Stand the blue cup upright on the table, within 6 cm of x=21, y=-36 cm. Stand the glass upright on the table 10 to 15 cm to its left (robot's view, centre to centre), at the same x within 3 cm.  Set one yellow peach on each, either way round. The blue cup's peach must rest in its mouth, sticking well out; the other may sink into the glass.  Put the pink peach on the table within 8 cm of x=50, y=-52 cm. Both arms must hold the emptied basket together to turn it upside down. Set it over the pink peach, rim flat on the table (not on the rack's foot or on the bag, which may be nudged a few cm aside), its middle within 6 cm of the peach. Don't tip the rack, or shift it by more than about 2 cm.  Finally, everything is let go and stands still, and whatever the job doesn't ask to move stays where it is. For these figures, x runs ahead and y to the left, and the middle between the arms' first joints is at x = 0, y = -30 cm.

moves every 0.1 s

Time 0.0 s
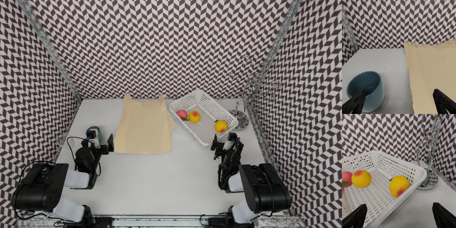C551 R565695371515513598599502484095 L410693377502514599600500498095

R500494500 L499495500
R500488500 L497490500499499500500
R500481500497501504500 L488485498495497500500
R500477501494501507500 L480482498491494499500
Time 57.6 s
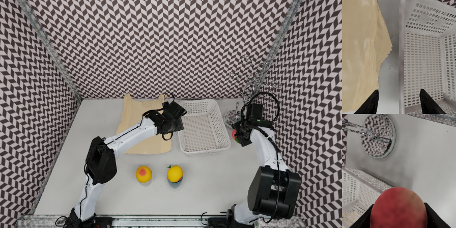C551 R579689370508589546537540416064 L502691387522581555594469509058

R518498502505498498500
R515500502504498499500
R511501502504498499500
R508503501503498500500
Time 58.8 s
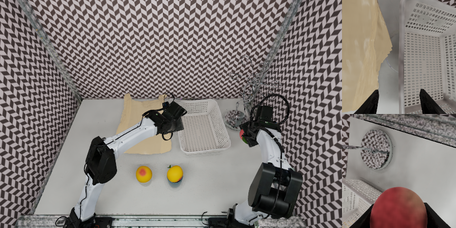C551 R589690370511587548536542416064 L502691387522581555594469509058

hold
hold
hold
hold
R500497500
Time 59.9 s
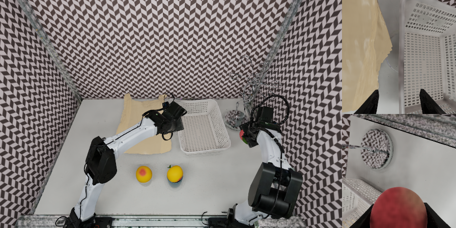C551 R589691371510586549537542417064 L502691387522581555594469509057

R500497500 L507509506500500500495
L513520514500500500490
L517531520500500500492
L514527517500500500495
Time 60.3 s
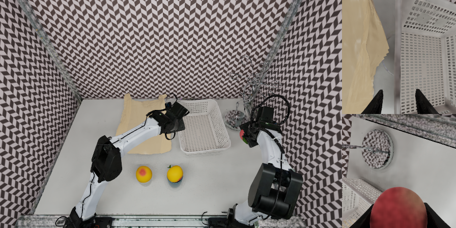C551 R589690370510586550537543418064 L506696390521581554595469509046

L511525516500500499491
L510519518501501498492
L511510517502501497494
L508509515502501498500
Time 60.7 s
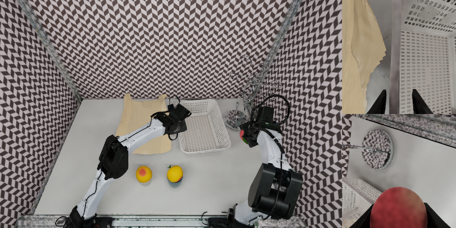C551 R589690371510586550537543418064 L508703394521582553595469510036

L505506509501501499463
L504502506502501499464
L504500505502501499486
L503499505
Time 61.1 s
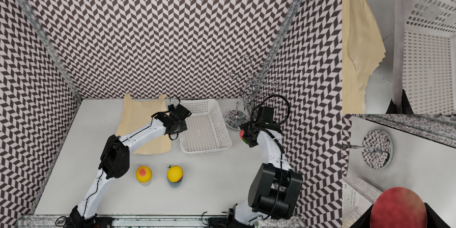C551 R589690370510586550537543418064 L509704394521582553595470510005

L503499504
L503499504
L503494504
L502489504503501499495
L500475502504501499495
L499462501505501499495
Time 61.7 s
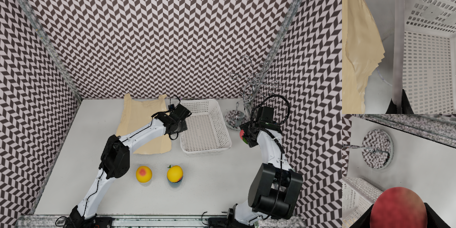C551 R589690370510586550537543418064 L509704394521582553595470509005

L494448499506502499495
L491437498507502498495
L491437498508502497495
L486427497509504495495
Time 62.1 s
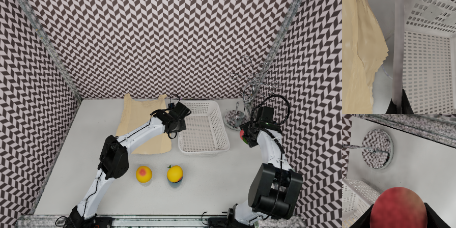C551 R589690370510586550537543418064 L507699393519583552597475505005

L482418498510505493495
L485429499509504493495
L484435496508505493495
L484443492506507494495
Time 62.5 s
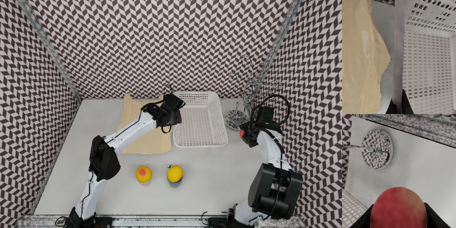C551 R589690370510586550537543418064 L501684393523579557596473500005

L480445488505509495495
L480439488506510495495
R495501502 L475435486507512494495
R490502505500499500490 L471436484507514494495
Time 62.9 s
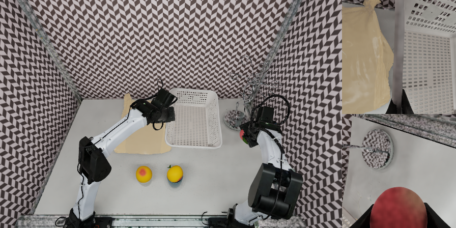C551 R589690370510586550537543418064 L495676391526579556596474492005

R486503506 L472444483505514494495
R476506512500498502490 L470453481504516495496
R467509516500497503490 L469461478503519496495
R466511518500498502490 L470469475502519496495
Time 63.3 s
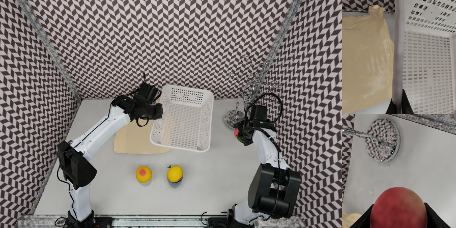C551 R581690373506586551541544420064 L482666388533579552594474479005

R465514521500498502490 L470468475502520496495
R465515522500499502490 L471466474503521495495
R465515523500499502490 L472466473503522495495
R464514524500499502490 L470467471502522495495
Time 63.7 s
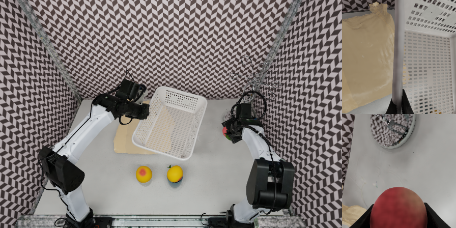C551 R570693378501586550544545422064 L471663385539580546591475467005

R464513524500500502490 L471469469502523496495
R464513524501500502490 L472471468501523496495
R463514523500500502490 L473473466501523496495
R463515523500499502490 L475473466501523495495
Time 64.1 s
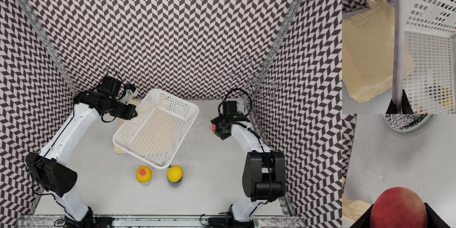C551 R557696384496586550547546425064 L458659381544581538585476453005

R464515523500499502490 L477469466501522495495
R466520524500500502490 L484468469502520494495
R468525525500500501490 L491469471502517493495
R474526523499501501490 L498476473501514493495
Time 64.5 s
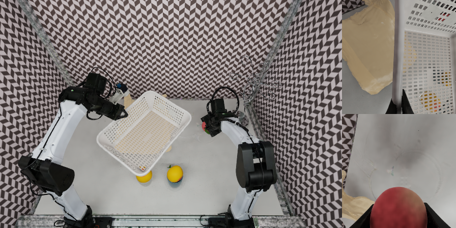C551 R544701392491586550549548427064 L448656377548582531577477440005

R483530521 L503480476500511493495
R491529519 L506481480500508493495
R495528517 L508481483501505492495
R495526515 L509483485500504492495
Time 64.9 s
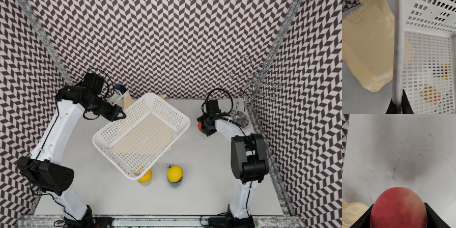C551 R541708397490587549548547426064 L447655375550582528573478436005

R496520512 L508483486500503492495
R496517510 L508484486500503492495
R497516507 L507484487500502493495
R497517506 L506486490501502494495
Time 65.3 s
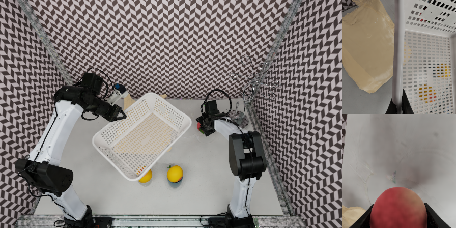C551 R541711399490586550548548427064 L448652372554580527571475435005

R497519505 L504491493501501496495
R497521503 L502497498
R498522502 L501502501
R499522500 L500505502
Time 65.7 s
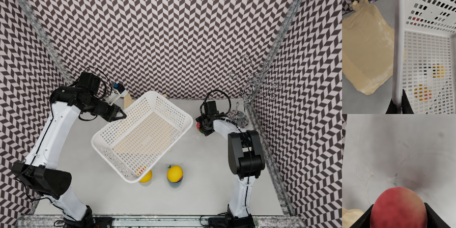C551 R541713401490585551548549427064 L449649371557578528569473433005

R499520499 L499505502
R499519497 L499505502
R499519496497501498490 L499504502
R499519495497501498490 L500503503
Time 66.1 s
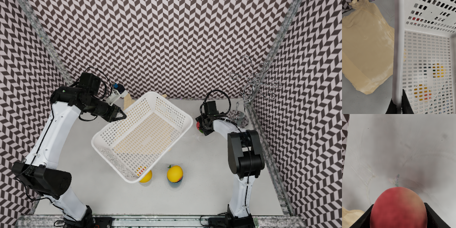C551 R540712401490585552548550428064 L449650371556578527570473434005

R500520495497501498490 L500502503
R500520495497501498490 L500502503
R500519494496501498490 L500502502
R500512495497501499490 L500502502
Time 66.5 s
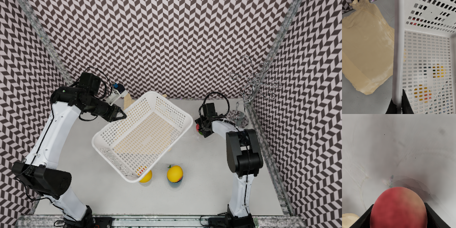C551 R540717400491586550548548427064 L449650371557578527570473434005

R500504498 L499502502
L499502501
L499502501
L500502501
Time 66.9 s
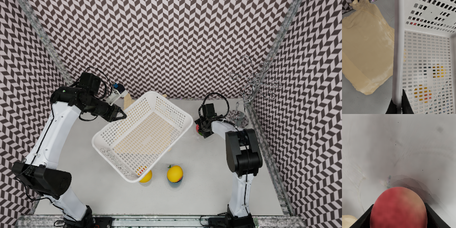C551 R540718400492586550548547426064 L449650371557578527570473434005

L499502501
L499502501
L499502501
L500502501
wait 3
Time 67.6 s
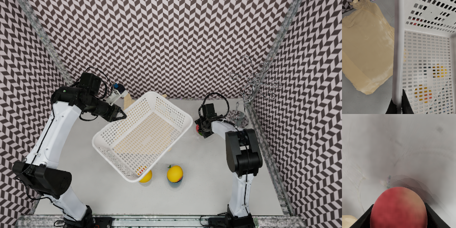C551 R540718400492586550548547426064 L449651371556578527570473434005

hold
R500499500500500500522
R500499500500500500522
R500499500500500500516
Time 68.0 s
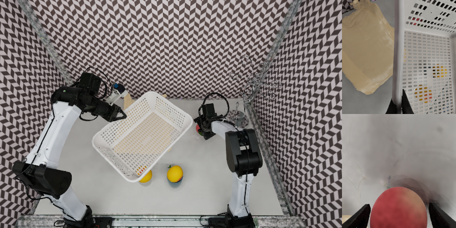C551 R540718400492586550548547426085 L449651371556578528570473434005

hold
R500492498
R501486495
R502470490500500500506
R502454486501500500506
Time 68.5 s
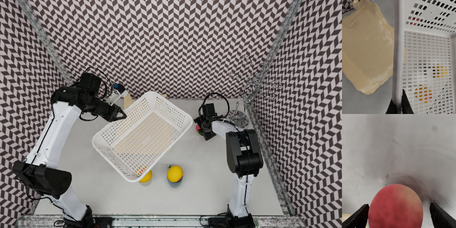C551 R540717399492587548548546425088 L449651371556578527570473434005

R502442484503498500506
R502438484503495500500
R499445485504489498500
R496451487504482497500
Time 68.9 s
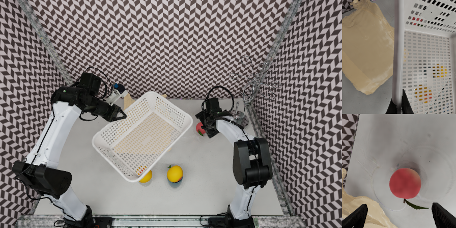C551 R541701394491586551550548428093 L449651371556578527570473434005

R493456488505476496494
R491457490506473496494
R492455491508472496493
R493453492509471496500
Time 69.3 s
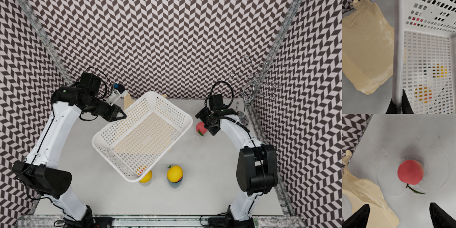C551 R539690390483584551568547444086 L449651371556578527570473434005

R492451491509470496495
R491451491509470496500
R491452490509470496495
R491454488509470496500
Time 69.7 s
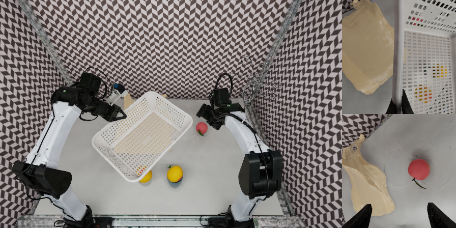C551 R538680388475582551580547464081 L449651371556578527570473434005

R491454487509470496494
R491454485509469496500
R490453485509469496495
R490454484509469496500
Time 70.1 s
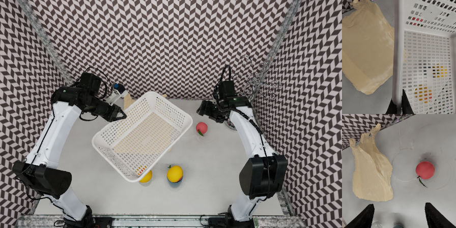C551 R536667386465580549590544493073 L449651371556578527570473434005

R486459482509470497495
R482466481508470497500
R478472479508470498500
R474472479510471498500
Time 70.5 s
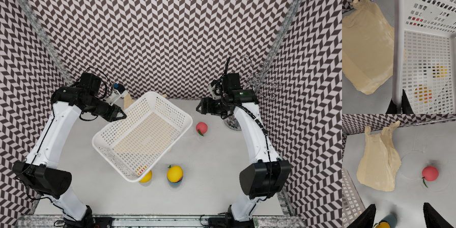C551 R533656382456577547590539520069 L449651371556578527570473434005

R472473480511471499500
R469471479512471499500
R469466479513470500494
R469464479514471500494
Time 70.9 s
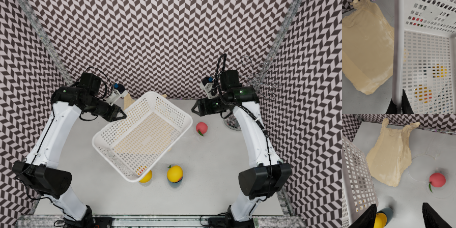C551 R526648377448574543583532545065 L449651371556578527570473434005

R469467479513471500495
R468473480511472499500
R468485486508477500495
R470496491505483500496
